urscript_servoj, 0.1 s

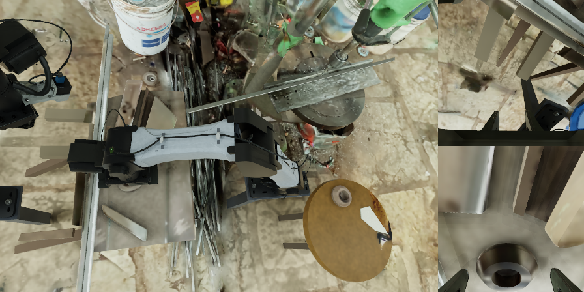R joints 84 132 105 -64 0 83, 44 39 20, 0 -1 -100, 1 -100 1, 91. L joints -42 79 64 -76 0 21, 161 253 136, 0 1 -100, -89 -46 0, 32. Camera -113 -1 747, 30 -27 -91, -10 -96 25
servoj([1.4711, 2.3043, 1.8395, -1.1167, -0.0025, 1.4562]) # right
rq_move(3) # right
servoj([-0.7337, 1.3729, 1.1195, -1.3254, -0.0022, 0.3617]) # left
rq_move(167) # left

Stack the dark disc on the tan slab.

servoj([1.4709, 2.3211, 1.8384, -1.1079, -0.0031, 1.4550]) # right
rq_move(1) # right
